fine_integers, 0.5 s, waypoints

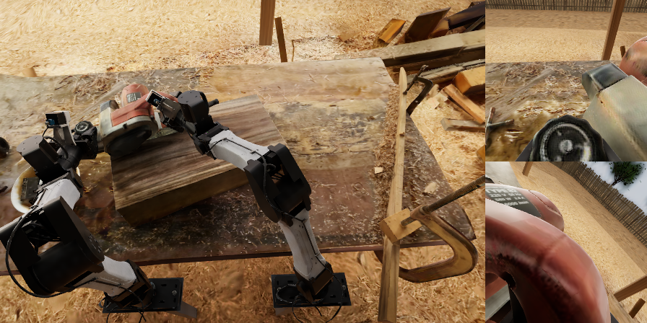R 504 171 230, 75 63 -20, 63 -57 53, 58. L 415 406 216, 97 0 -22, 0 -100 0, 50. Camera -101 -49 826, 54 -1 -84, -3 -100 -1
50418,17058,22982,-19018,-14125,-19353,5775,41458,40554,21616,-24573,66,-19568,4991

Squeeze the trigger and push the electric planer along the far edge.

48101,20416,21183,-18848,-14755,-18401,5254,40452,45114,21337,-23856,-904,-18894,3906
